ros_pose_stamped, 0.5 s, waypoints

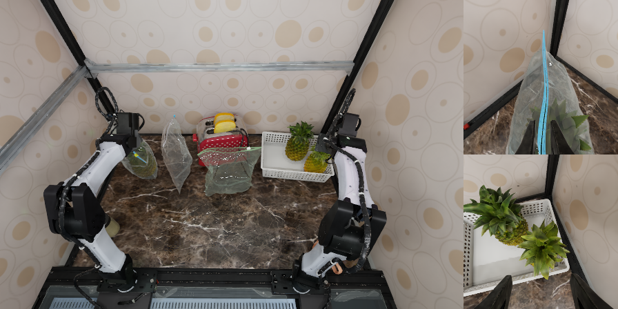R 432 -447 267, 64 -23 -73, -32 -95 2, 63. L 476 390 253, 58 58 -57, 71 -71 0, 16. Camera -121 -71 878, 64 1 -77, 1 -100 -1
right_pose: {position: {x: 0.4316, y: -0.4469, z: 0.2668}, orientation: {x: 0.918, y: -0.146, z: 0.362, w: 0.068}}
right_gripper: {position: 0.0627}
left_pose: {position: {x: 0.4762, y: 0.3901, z: 0.2526}, orientation: {x: -0.818, y: -0.342, z: -0.427, w: 0.175}}
left_gripper: {position: 0.0160}

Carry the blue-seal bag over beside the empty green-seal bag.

right_pose: {position: {x: 0.4314, y: -0.4469, z: 0.2677}, orientation: {x: 0.919, y: -0.144, z: 0.362, w: 0.066}}
right_gripper: {position: 0.0634}
left_pose: {position: {x: 0.4766, y: 0.3877, z: 0.2478}, orientation: {x: -0.825, y: -0.329, z: -0.427, w: 0.169}}
left_gripper: {position: 0.0000}
